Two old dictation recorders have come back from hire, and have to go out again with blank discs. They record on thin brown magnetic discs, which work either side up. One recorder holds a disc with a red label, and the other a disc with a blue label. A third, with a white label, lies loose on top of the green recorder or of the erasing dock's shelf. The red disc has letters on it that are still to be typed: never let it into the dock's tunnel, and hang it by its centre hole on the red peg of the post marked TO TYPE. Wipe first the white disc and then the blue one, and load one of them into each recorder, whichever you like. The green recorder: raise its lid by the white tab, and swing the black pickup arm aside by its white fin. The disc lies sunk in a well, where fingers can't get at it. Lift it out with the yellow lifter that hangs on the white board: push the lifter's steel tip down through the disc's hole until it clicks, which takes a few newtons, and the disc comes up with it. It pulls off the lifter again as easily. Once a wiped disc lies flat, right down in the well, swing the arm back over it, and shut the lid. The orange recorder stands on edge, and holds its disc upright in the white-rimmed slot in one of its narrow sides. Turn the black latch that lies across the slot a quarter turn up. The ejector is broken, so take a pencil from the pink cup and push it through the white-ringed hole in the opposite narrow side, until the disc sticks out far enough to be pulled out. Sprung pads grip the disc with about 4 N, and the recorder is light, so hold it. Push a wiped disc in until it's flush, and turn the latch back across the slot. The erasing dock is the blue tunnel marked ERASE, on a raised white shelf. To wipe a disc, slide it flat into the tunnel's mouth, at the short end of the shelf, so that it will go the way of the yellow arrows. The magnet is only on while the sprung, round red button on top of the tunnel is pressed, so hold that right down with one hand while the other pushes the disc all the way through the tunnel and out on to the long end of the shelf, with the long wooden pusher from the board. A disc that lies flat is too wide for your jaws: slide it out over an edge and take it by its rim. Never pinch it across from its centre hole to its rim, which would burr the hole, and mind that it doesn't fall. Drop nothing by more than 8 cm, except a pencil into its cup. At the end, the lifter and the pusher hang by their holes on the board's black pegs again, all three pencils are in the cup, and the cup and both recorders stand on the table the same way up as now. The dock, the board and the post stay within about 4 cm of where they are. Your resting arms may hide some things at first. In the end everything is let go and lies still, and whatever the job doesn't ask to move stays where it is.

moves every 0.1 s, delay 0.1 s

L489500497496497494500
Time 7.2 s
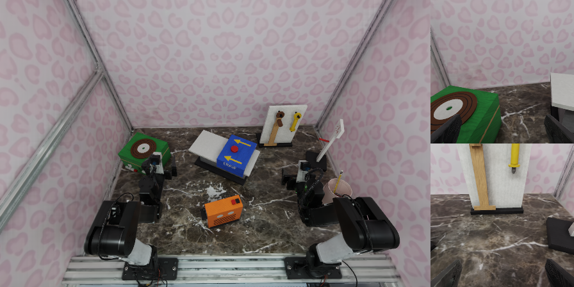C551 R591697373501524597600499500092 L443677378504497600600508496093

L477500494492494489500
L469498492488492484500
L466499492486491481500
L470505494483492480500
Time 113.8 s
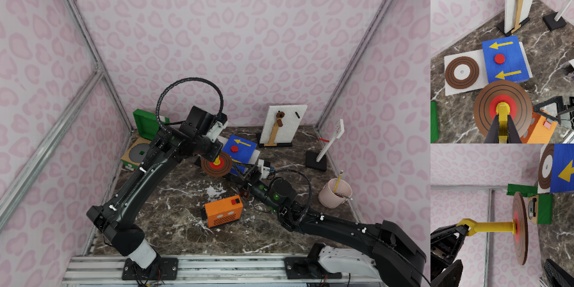C551 R515657346425500566500600500090 L502639358542575551577500437008

L501504501
L501503501
L501501502
hold
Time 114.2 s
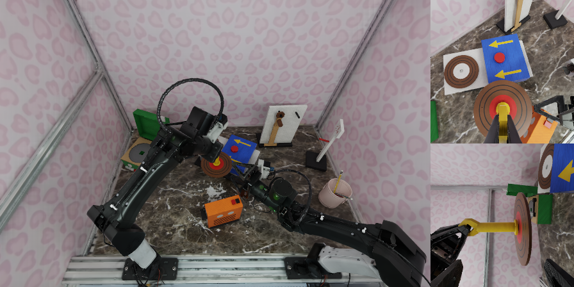C551 R515657346425500566500600500090 L502640358541576551577500437008

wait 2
L500498500
L500498500
L500498500
L500498500
L500498500
L500498500
R497509503500500501460 L500498500
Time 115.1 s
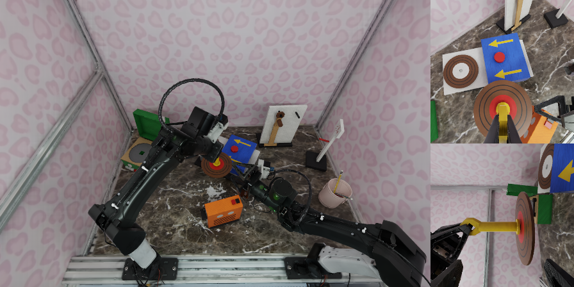C551 R515657346425500566500600500090 L502641359541576550577500437008

R493518506501500501460 L500498500
R490525509501500500460 L500498500
R489526509501500500479 L500498500
R491516508502500501489 L501498499
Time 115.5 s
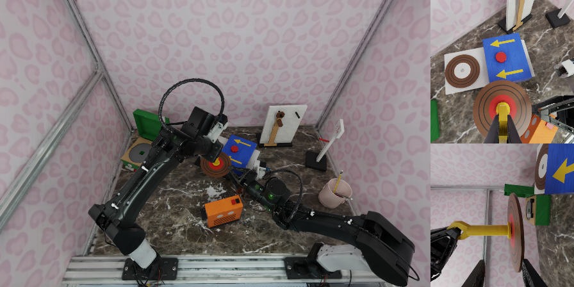C551 R512663349425501566501600499031 L501641360539576552578502438008

R491506507503500502500 L503498497499502498493
R495498504503500502500 L505498496498502497493
R497494502503500502500 L506499495498503497493
R498494502 L507499494498503497493
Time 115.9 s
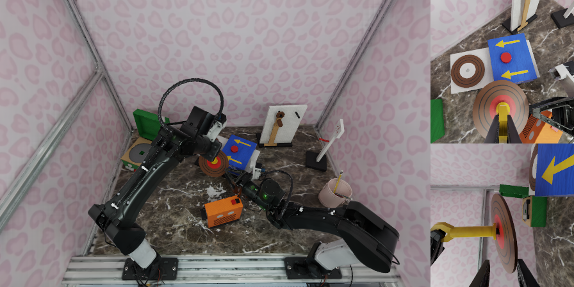C551 R510666351425501566501600500030 L500641360538576553579504439008

R499494501 L507499494498503497493
R499494501 L506499494498503497493
R499494501 L506499494498503497493
R499494501501500502470 L506499494498503497493
R499494501501500502470 L506499494498502497492
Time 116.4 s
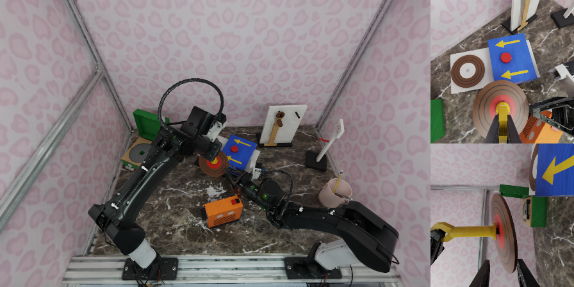C551 R510667351425501566501600500021 L500641361538575554579504439008

R499492501502500502490 L506501493497503497492
R499491501502500503500 L505503491496502498492
R499492501 L505503492496502498492
R499493501 L505503492496502498492
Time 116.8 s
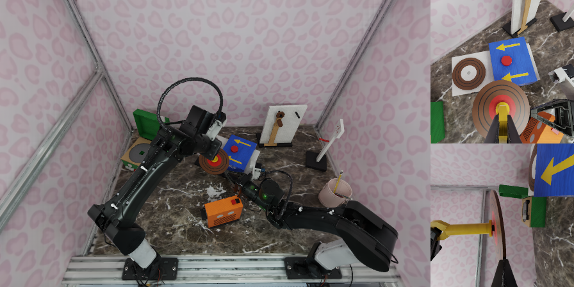C551 R510667351425500566501600501000 L500640361539574555579504439008

R499497501 L505498492496502499493
R499501501 L505493492496502499493
R499507501 L505487492496502499493
R499513501 L505490493494502500493
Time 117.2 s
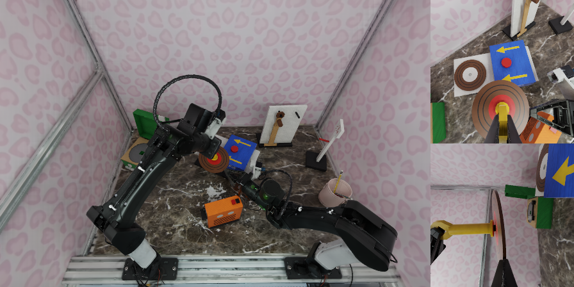C551 R509663351425494566496600505000 L500634361540572556579503439008

R499517500497500497500 L505487494493502501493
R499522500495500494500 L505480494494502501492
R510522510495504488500 L505483494499503496493
R521518520496508482500 L497492500506500496493
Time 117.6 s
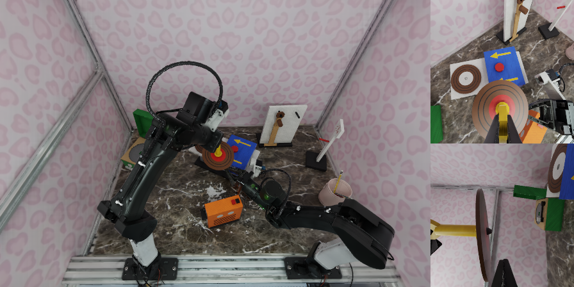C551 R509660352426490566494599508000 L508624356553570547572493431008

R524516520497509482500 L479506516509492502492
R529511520499510480500 L477495530518488499492
R530514520499511478500 L479484537526487494492
R525521516497509479500 L479484537525487496492
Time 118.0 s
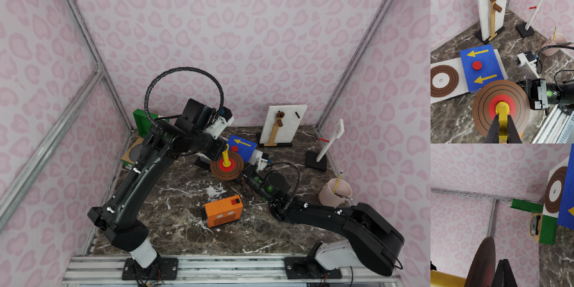C551 R517656360432494573506599513000 L508629350559568543568486428008

R528520517497510478500 L480480537526487494492
R531521519498512477500 L481477540528486492492
R528523515497510480500 L481483538525486494492
R532520516497511479500 L480481537526486493492
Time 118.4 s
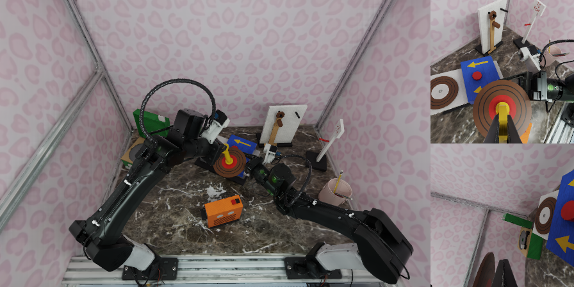C551 R525653366440499580521596517000 L508629350567556548565486425008

R535519516498512478500 L480478538528485491492
R530518513497510481500 L479479537525484493492
R534517512498511480500 L478477536526484492492
R537518512498512479500 L477475537528483490492
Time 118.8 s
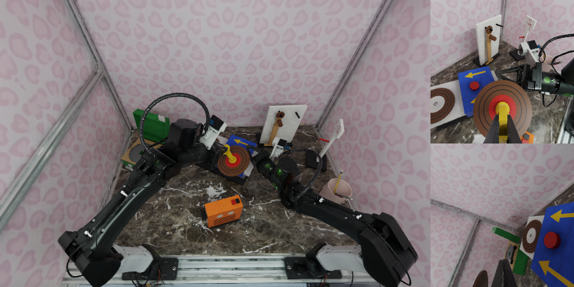C551 R533652372449503586536591519000 L509628351574542552562488422008

R533518509497510481500 L475480536524482492492
R536516508497511481500 L475478535524481491492
R539516507497512479500 L475475536525481489492
R534518505497510482500 L473479535522480492492
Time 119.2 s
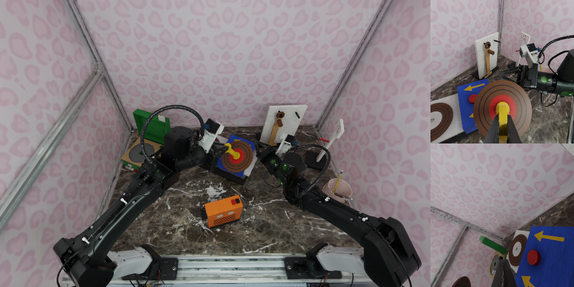C551 R541651376458505590549585518000 L510629351579529555559490420008

R538519504496511481500 L472478534521480492492
R541521503496512480500 L472475533521479491492
R537521502495510483500 L471478532518479493492
R539523501495511482500 L471480532517479493492
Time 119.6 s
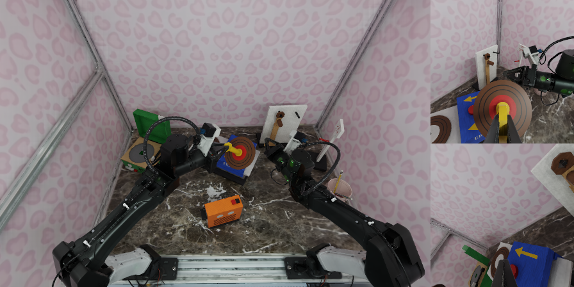C551 R554650379471507595565575514000 L510628351581516556557492419008

R541527500494511480500 L471479532516479493492
R536527498493510482500 L470483532514478495492
R539533497492511482500 L470483531513478496492
R541538497490511481500 L470483531512478496492
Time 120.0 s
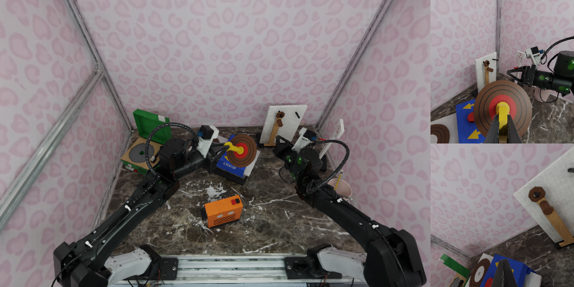C551 R564649381481507598576565510000 L510627351582509556557494418008

R538541497489510483500 L470485531511478496492
R539546497488511482500 L470486532510477497492
R539548498488511482500 L470487532509477498492
R538548498488510483500 L470488532509477499493
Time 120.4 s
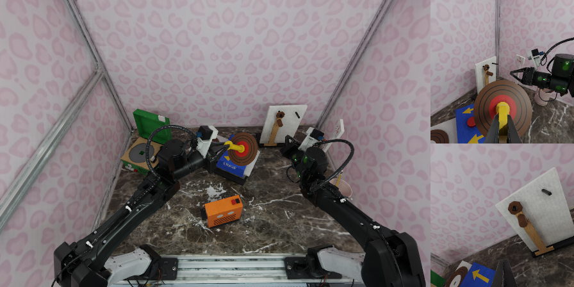C551 R576652383493510599585553501000 L510626351583505556556495417008

R539548503488511483500 L469489532508477499493
R539548507489511484500 L472491529507478499493
R538547508490511484500 L476492525506481500493
R539545509491511485500 L481495520504483500493
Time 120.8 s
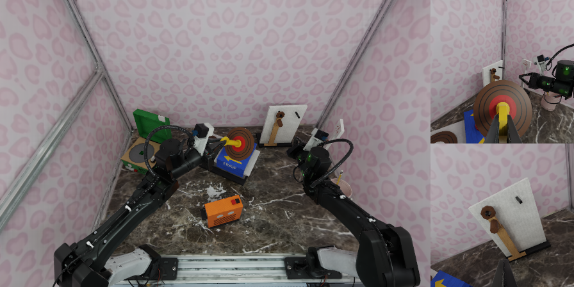C551 R588659387506514599591539489000 L507624355579501562562498422008

R539542510492510485500 L484497517502486501493
R540541511492511485500 L487500514500488501493
R541539511492511486500 L489501511499490501493
R538533510494510487500 L492501509499492500493
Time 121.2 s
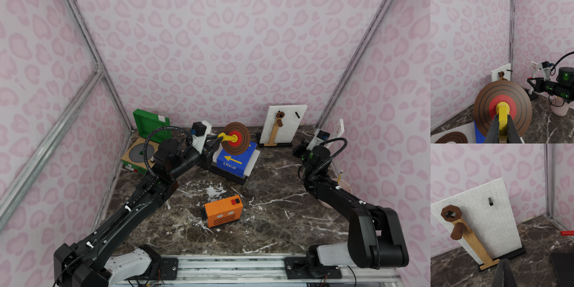C551 R599667393518516597594525479000 L505623358574499567567500426008

R535526508495508489500 L494501506499495500493
R529519506497507491500 L497501503499497500493
R524515501497505494500
R519515496496503497500
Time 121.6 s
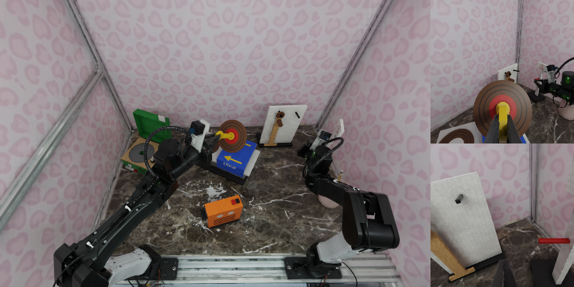C551 R609671396526514596595515472000 L503623359570499571571500430008

R517516493496502498500
R513518493495501500500 L501501499
R509521493494500500500 L501500498
R508525493493499501500 L501500499
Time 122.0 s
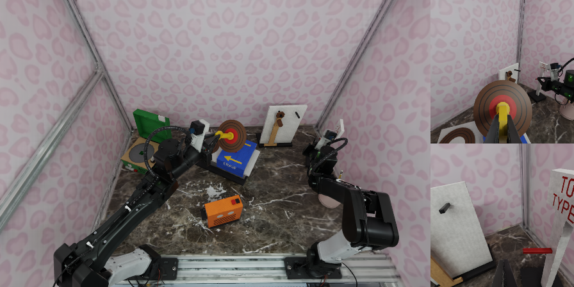C551 R615669396530510595594514469000 L503623360570500572572500430008

R507526493492499501500
R508528492492499501500
R504528493492499502500
R501528493492499502500
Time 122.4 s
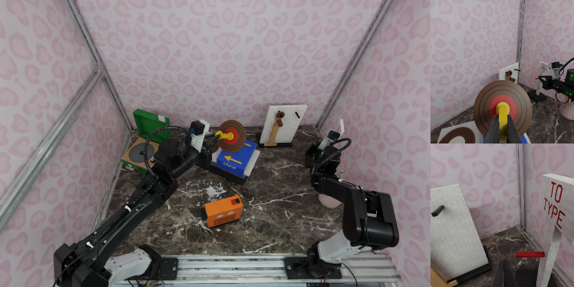C551 R618668396530509595594513469000 L503623360570500572572500430008

R499528493491499502500
R499528493491499502500
R499528493491499502500
R499528493491499503500
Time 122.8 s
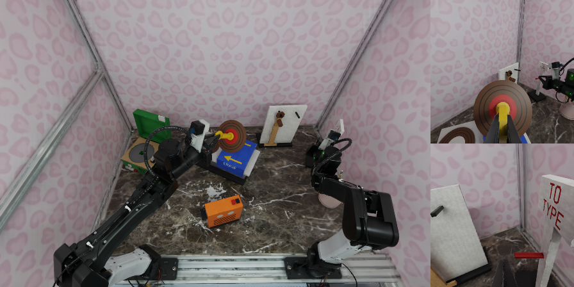C551 R618669396529509595594512470000 L503623360570500572572500430008

R499528493491500503500
R500524494492500502500
R500515496495500502500
R500507498
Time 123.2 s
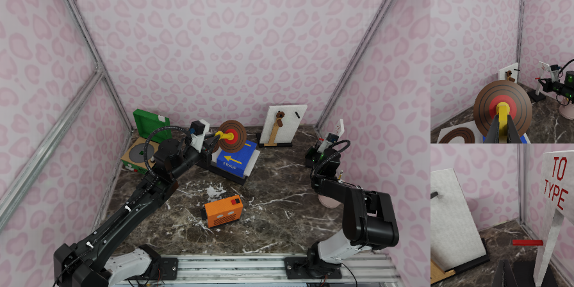C551 R617674394529516595594512469000 L503623359570500571571500430008

R500503499
hold
hold
hold
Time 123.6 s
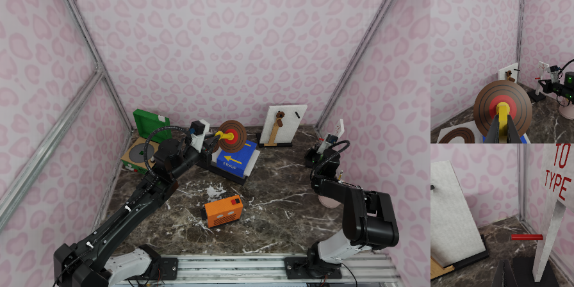C551 R617676394529518594594512469000 L503623359570500571571500430008

hold
hold
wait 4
R486497495501497505514 L501503500496499503493
R471495490501493510512 L502506500492499507493
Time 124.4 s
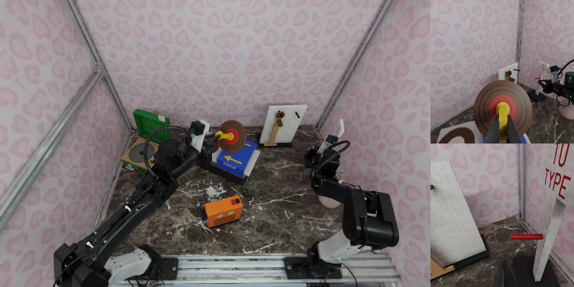C551 R617676394528518594594513469002 L503623359570500571571500430008

R464493487501492513508 L502508501490499509493
R456486486502490515511 L502513502488498511493
R454485484502489517511 L503523503485498514493
R460491485500490516506 L504528504485498514493
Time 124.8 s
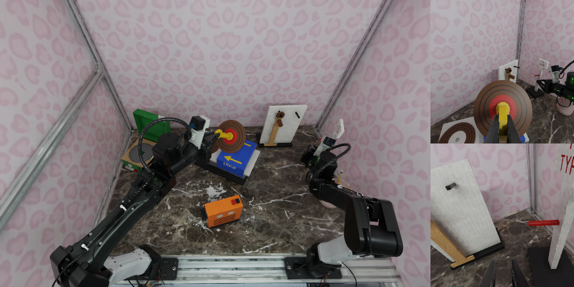C551 R606675389518520596594526477023 L502621359569510571572498430008

R460494483499490517512 L503530503484498515493
R458495482498490518512 L502529502484498516493
R461495483498491517507 L502526501486498515493
R460493482498490517513 L501526500486498516493
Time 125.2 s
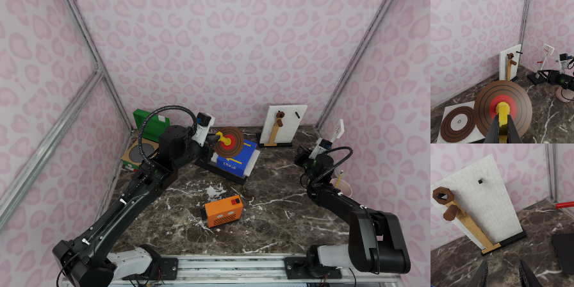C551 R594673385505522597590542486035 L503625360566527570574496432008

R459493481498490518512 L500528499485498517493
R462495482498491516506 L500527499486499515493
R460493481497490517512 L499528498486499516493
R460493480497490518512 L499530497485499517493
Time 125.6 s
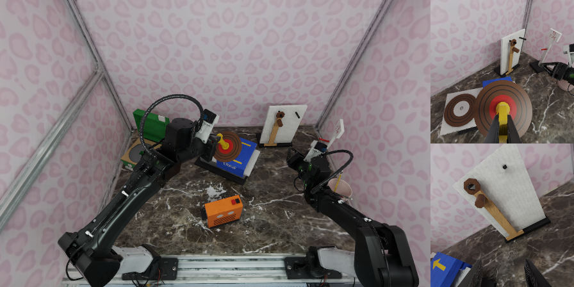C551 R583671380492523597583556494052 L503629360561542567575496434008

R464493481497491516506 L499527498486499516493
R462492479497490516512 L499527497486499516493
R461492479497490517512 L497528496486499516493
R464492480497491516506 L498526495487500514493
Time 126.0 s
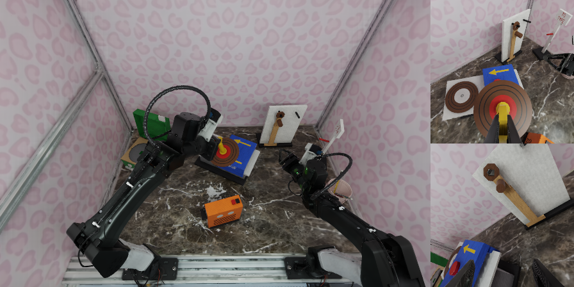C551 R571669375478522595572569501069 L503632360555555563577497436008

R464492479497491516512 L497526495488500514493
R463491478496490517512 L497525495488500513493
R467491480497491515506 L498522495490500512493
R466489479496491516512 L498521495491500511493
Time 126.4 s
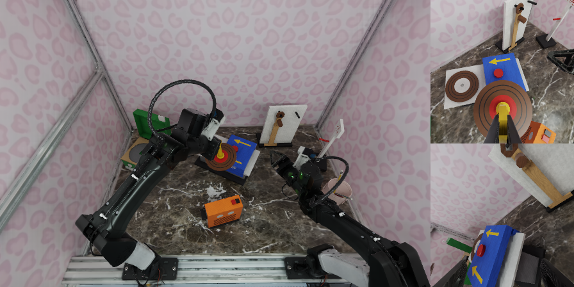C551 R560667369465520592560580505081 L503635360550565557577497436008

R464488478496490517511 L498521495491500511493
R467489479496491515506 L498519496492500510493
R466489478496491516500 L499518497493500509493
R465488478496491517500 L499518496493500508493
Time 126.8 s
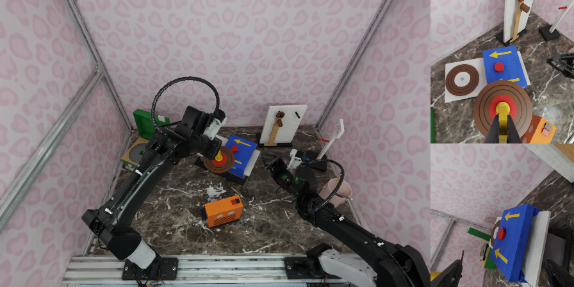C551 R549665363454518587546588506092 L502636360546570554578498437008

R469488480497492515500 L499516496494500507493
R469483481498492516500 L500514497495501506493
R467481481498491517500 L500513497496501506493
R469481482499492516500 L501513498497501505493
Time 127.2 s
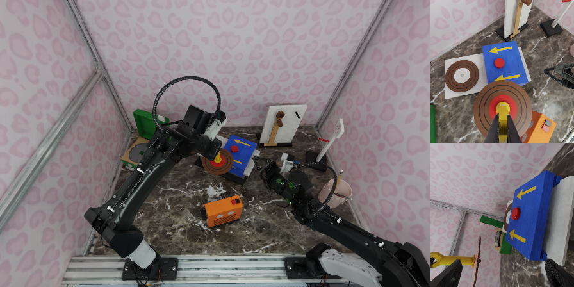C551 R538663357442515580532595505092 L502637359545572553578498437008

R467483482498492516500 L501513499497501505493
R467484484497492516500 L501511499497500504493
R468484485497493516500 L500509499498500503493
R480484491499496512500 L499505499
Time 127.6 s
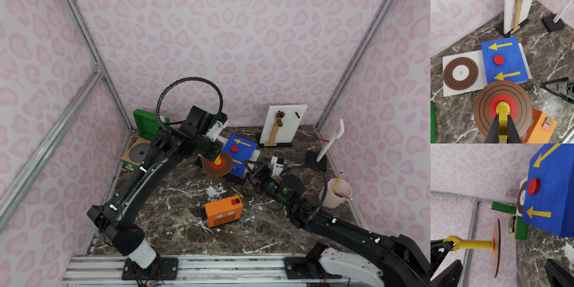C551 R526662351432511572518598502092 L502640359542575550578499437008

R484482493500497511500
R486481494501498510500
R483483493501497509500
R485483494502498509500
